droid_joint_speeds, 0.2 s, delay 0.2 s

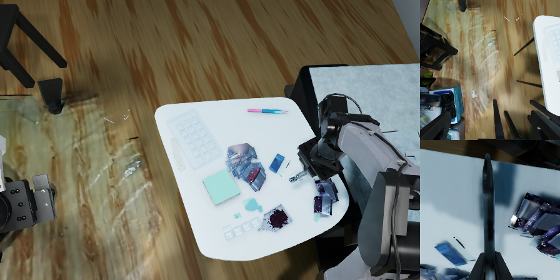R joints -17 101 65 -51 -1 57, 302 -314 48, 4 2 -100, -96 -27 -5, 11. L joints 13 77 99 -84 6 11, 276 280 324, 48 1 -88, 1 -100 0, 92. Camera 69 11 816, 44 -10 -89, -22 -98 0

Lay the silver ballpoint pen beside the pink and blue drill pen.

[0.00, 0.00, 0.00, 0.00, 0.00, 0.00, 0.92, 0.00, 0.00, 0.00, 0.00, 0.00, 0.00, 0.00]
